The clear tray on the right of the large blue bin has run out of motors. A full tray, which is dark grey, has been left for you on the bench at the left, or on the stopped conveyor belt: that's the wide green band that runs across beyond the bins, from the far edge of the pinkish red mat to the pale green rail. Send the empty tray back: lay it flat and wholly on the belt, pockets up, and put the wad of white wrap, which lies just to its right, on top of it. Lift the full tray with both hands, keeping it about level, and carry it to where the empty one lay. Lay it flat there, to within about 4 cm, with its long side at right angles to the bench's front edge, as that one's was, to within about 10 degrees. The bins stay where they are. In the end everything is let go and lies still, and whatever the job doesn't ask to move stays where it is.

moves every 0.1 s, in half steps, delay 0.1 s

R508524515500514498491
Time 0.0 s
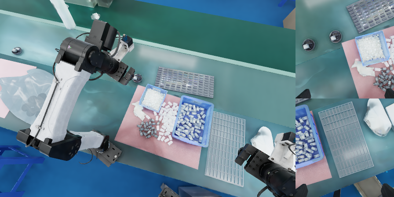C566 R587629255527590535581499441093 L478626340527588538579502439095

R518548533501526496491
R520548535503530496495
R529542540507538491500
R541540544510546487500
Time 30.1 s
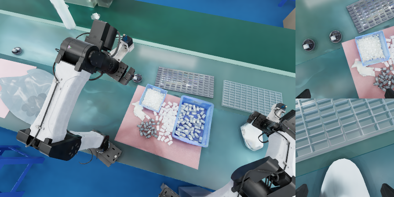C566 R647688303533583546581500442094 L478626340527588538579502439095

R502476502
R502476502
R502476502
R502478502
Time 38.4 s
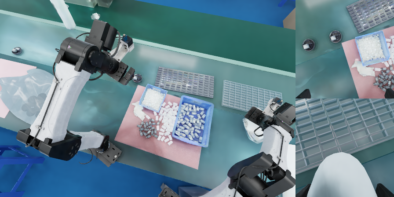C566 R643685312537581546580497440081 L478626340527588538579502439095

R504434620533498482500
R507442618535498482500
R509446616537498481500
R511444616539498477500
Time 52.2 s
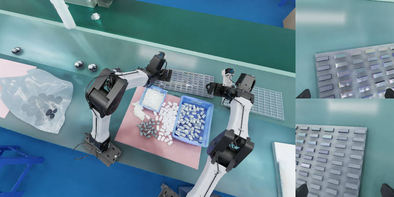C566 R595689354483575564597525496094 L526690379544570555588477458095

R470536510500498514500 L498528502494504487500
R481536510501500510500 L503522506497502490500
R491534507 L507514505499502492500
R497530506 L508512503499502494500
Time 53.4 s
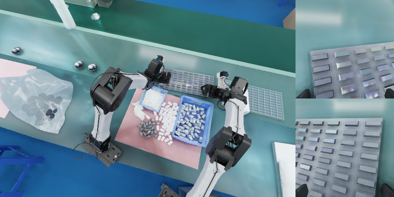C566 R592696355480573565596529498094 L527695381549567557587473458095

R494524499 L495524489492502501500
R494524499 L493524489492502503500
R494526497 L496524487492502503500
R494524497 L494524487492502503500
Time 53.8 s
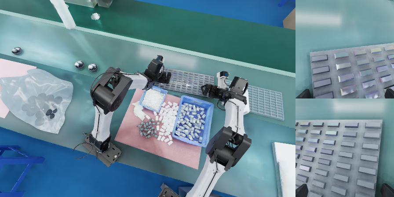C566 R592696355480573566596529498094 L527695381549566557586473458095

R494524497 L495524489492502503500
R494524497 L496524487492502503500
R495524495 L496522487492502503500
R495524493494500503500 L494522487492502503500
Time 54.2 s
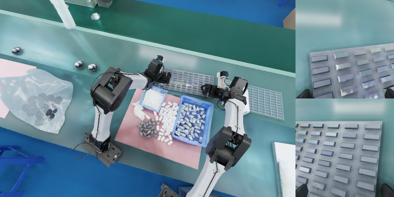C566 R592696356480572566596529498094 L527695381549566557586472458095

R495524493494500503500 L494522487492502503500
R495524493494500503500 L494522487492502503500
R495522493494500503500 L493522489492502503500
R494512497494500503500 L497508494492502503500
R496502501494500503500 L498494500492502503500
R492502501492500503500 L500494498492502503500
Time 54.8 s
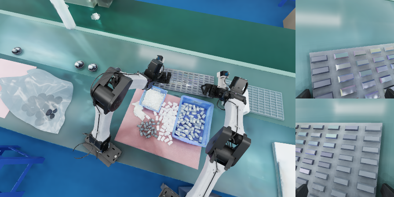C566 R592696357479572567595530498094 L527695381549567556586472458095

R486504496492500501500 L502494498494502503500
R485504494494502501500 L504496497
R481506493494500501500 L506498497
R479506493494500501500 L509498495
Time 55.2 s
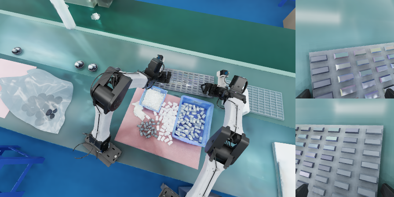C566 R591696358479571567596529498094 L527695381549568555586472458095

R479506493492502501500 L510498497
R479506491492502501500 L508498497
R479504489492502501500 L510498497
R481506487492500503500 L510498497
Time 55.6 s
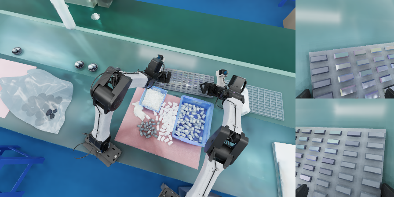C566 R591696359480571568596528498094 L527695381549568554586472458095

R482504486490500503500 L510498497
R482504486490500503500 L508498497
R482504486489500505500 L508498497
R484504486491500505500 L508498497
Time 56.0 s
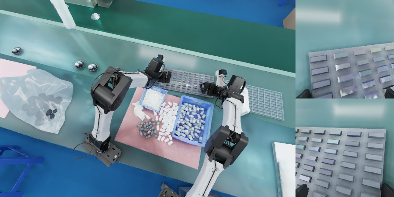C566 R591696359481571568596528498094 L528695381549569554586472458095

R482504486491500505500 L508498497
R482504486491500505500 L506498497
R484504486491500505500 L504498499
R482504486491500505500 L502498498
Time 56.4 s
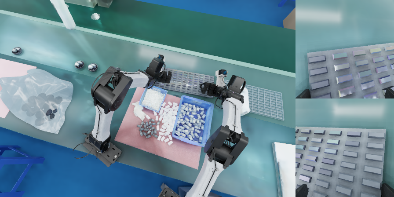C566 R591696359481571568596528498094 L528695381548569554587473459095

R484504486491500505500 L504496499
R484504486491500505500 L502498498
R482504486489500505500 L502498498
R482504486489500505500
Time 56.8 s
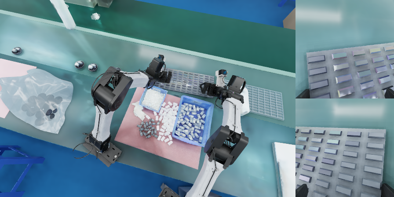C566 R591696359481571568596527498094 L528695381548569554587472459095

R484504486491500505500
R488502484491500505500
R492498481491500505500
R494498481491500505500
R494498481491500505500
R495498479491500505500
R493500479491500505500
R492500481491500505500
R493500479491500505500
R493502479491500505500
R493500479491500505500
R492500481489500507500
R494500483491500507500
R496500485491500505500
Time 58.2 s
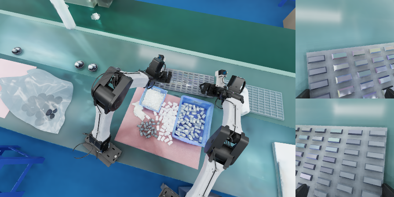C566 R590696358480572567596528498094 L528695381548569554587472459095

R497502490494500503500
R497502490494500503500
R499502492
R501502494
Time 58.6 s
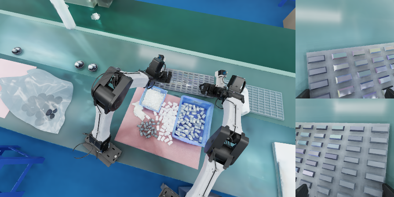C566 R590696357479573565596529498094 L528695381548569554587472459095

R503502496
hold
hold
hold
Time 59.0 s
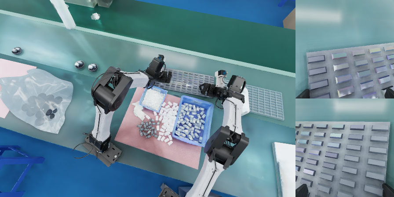C566 R590696356479573565596529498094 L528695381548569554587472459095

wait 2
R498502502 L504498499
R494502503 L506498499
R491502505 L508498497
R487502504 L510498499
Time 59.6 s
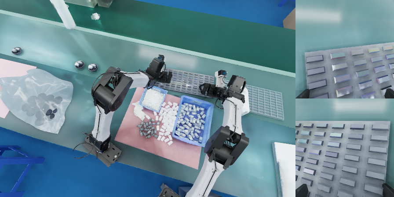C566 R590696356479573565596529498094 L529695381548569554587472458095

R487502504 L510498499
R487502504 L510498499
R487502504 L510498499
R487502504 L510498499
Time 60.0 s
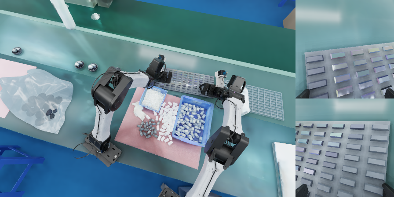C566 R590696356479573565596529498094 L529695381548569554587472458095

R487502504 L510498499
R487502504 L510498499
R487502504 L510498499
R487502504 L510498499
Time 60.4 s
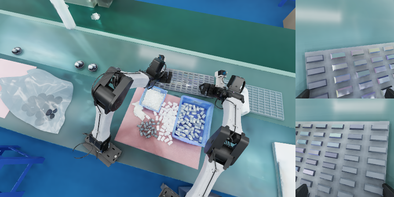C566 R590696356480573565596529496094 L529695381547569554587473459095

R488502502 L510498499
R488502502 L508498499
R488502502 L508498499
R488502502 L508498499
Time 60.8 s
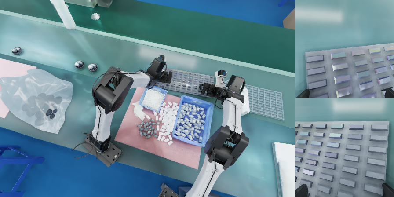C566 R590696356481573565596529496094 L529695381546570555588473460095

R488502502 L508498499
R488502502 L508498499
R488502502 L508498499
R488502502 L508498499
R488502502 L508498499
R488502502 L508498499
R485500504 L512496498
R481498506 L516496498
R481494506 L516492498
R479490505 L517488496
R481488504 L517482496501504496500
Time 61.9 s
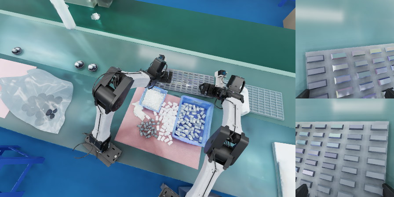C566 R590696357481574565596528495094 L529695381545570555588474461095

R479484503 L517478496501504494500
R479482503 L517474496503504494500
R479482503 L517472496503504494500
R479482503 L515472496503504494500
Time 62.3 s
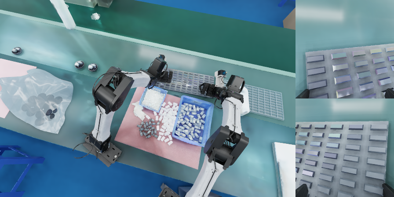C566 R590696357482574565596528495094 L529695381545571554588474461095

R479482503 L515472496503504494500
R479482503 L517472496503506494500
R481482504 L517472496503506494500
R481482504503496504500 L517472496503504494500
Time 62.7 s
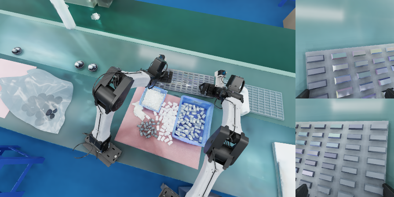C566 R589696356482575564596528494094 L529695381545571554588474461095

R483482506504496503500 L516472498505506495500
R483482508506496503500 L514472498505504493500
R483482510506494503500 L514474498505504493500
R483482510506494503500 L514474498505504495500
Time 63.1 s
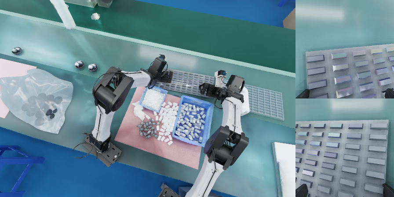C566 R589696356482575563596528493094 L529695381545572554589474461095

R485482510506494503500 L514474500505504495500
R485482510506494503500 L512474500505504495500
R484482512506494503500 L512476500505504495500
R484482512508494501500 L512476500505504495500
R484482512508494501500 L512476502505504493500
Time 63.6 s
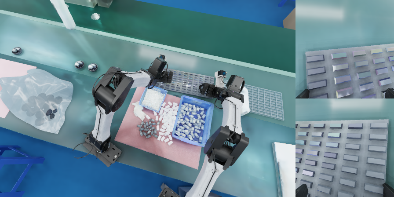C566 R589696355482576563596529493094 L529695380544572553589474461095

R484482514508492501500 L512476504505504493500
R484482514508492501500 L513476506507504493500
R484482514508494501500 L513476506507504493500
R486482514510494501500 L513476506507504493500
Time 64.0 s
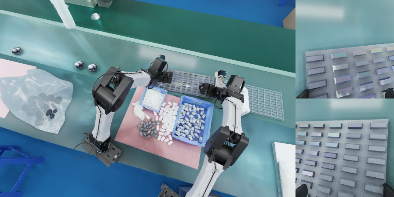C566 R589696355482576563596529492094 L529695380544573553589474461095

R486484514508494501500 L511478506507502493500
R486484514508494501500 L511478506507502493500
R486484514508494501500 L511478506507502493500
R486484514508494501500 L513478508507504493500
R486484514510494501500 L513478508507502493500
R482478516510494501500 L517472508507502493500
R480474517508494501500 L521468507507502493500
R476466517508494501500 L525460507507504493500
R473458519508494501500 L529452508507502493500
R473450521510494501500 L531444512507502493500
R473444523510494499500 L532436516509502491500
R474436527512492500500 L532428520511502489500
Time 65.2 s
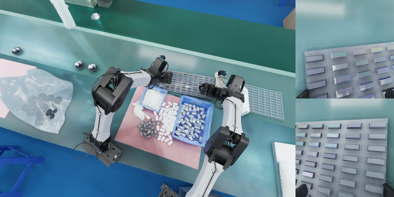C566 R589696354482577561595530491095 L529695378542576550589475462095

R474428529514492498500 L533422523514502488500
R477426533518490498500 L529420524516502486500
R484424544525488495500 L525424523516502486500
R492424549529488494500 L523428527518502486500
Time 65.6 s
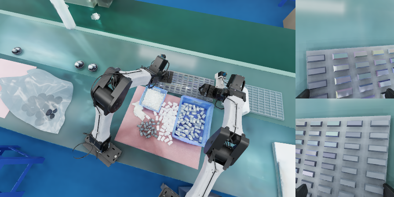C566 R588694350480582554594532486095 L528693378542577549589475462095

R499428554531488492500 L520434531518502486500
R499434554534488490500 L520438531518502486500
R499436554534488490500 L520442531518502486500
R499436554534488490500 L520442531518502486500
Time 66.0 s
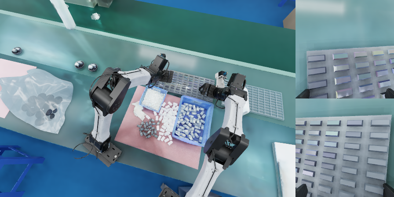C566 R587694350479582553594533486095 L528692378542576549589475462095

R499436556534488490500 L522442531516502486500
R499436556536488491500 L520444531516502486500
R498434558536488491500 L522444531518502486500
R500432559536488489500 L522442531518502486500
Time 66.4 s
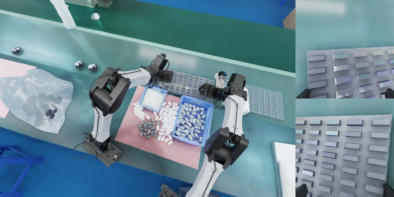C566 R587694350479582553593533486095 L528692378542576549589475462095

R500432559538488489500 L522444531518502486500
R500432559538488489500 L522444531518502486500
R500432559538488489500 L522442531518502486500
R500432559536488489500 L522444531518502486500
R500432559538488489500 L522442533518502486500
R500432559538488489500 L522444531518502486500
R500500500500500500500 L500500500500500500500
hold
R501496504
R506488515509498495500 L503492508
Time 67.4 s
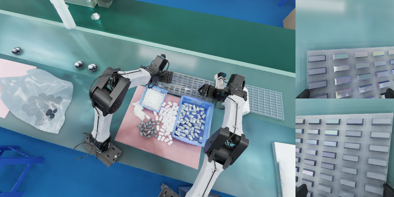C566 R587695348478583551593534485095 L528692377541578547589475463095

R506488515509498495500 L503492508
R506488515509498495500 L505492509
R491480521512494500500 L523466511511504489500
R476472527516490502500 L540442515516508482500
R474470529516490502500 L544438516517508480500
R469454536522488503500 L550432517519510478500
R464438544526486503500 L558428520521512475500
R463420554534484500500 L563424526524512473500
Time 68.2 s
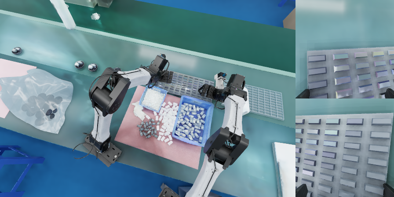C566 R587695348478584551593534484095 L528692377542577548589475462095

R463402564542484500500 L566420533526512473500
R465394570545482498500 L564422535528512473500
R464386576549482496500 L564422537528512473500
R465378582553480495500 L563424541527512475500
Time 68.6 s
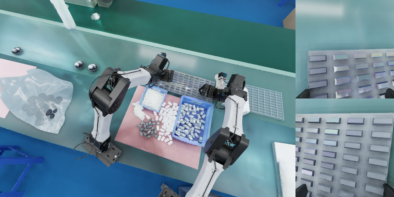C566 R587695349479583551593534483095 L530688379545573552588474460095

R463380582553480495500 L558430534523510477500
R462382578551480495500 L555440527521510479500
R461374580553478493500 L551448525519510480500
R458378575551476495500 L548456518516510484500
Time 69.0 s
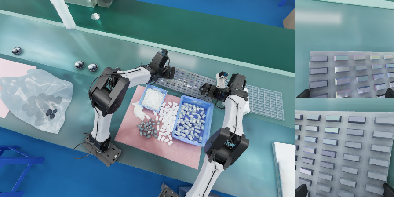C566 R588694350480582554593534483095 L532685382547569555587474458095

R458378573549476494500 L546460516514510484500
R456380571549476494500 L545462514514510486500
R456380571549476494500 L545464514512510485500
R456380571549476494500 L545464514512510485500
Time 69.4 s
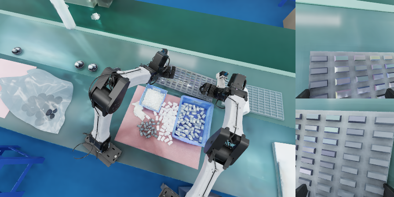C566 R588694350480582554593534483095 L532684383548568556587474458095

R456380571549476494500 L545464512512510485500
R456380571549476494500 L545466512512510485500
R456380571549476494500 L543468512512510485500
R456380571549476494500 L543468512512510485500
R456380571549476494500 L543468512510510485500
R456380571549476494500 L543468510510510485500
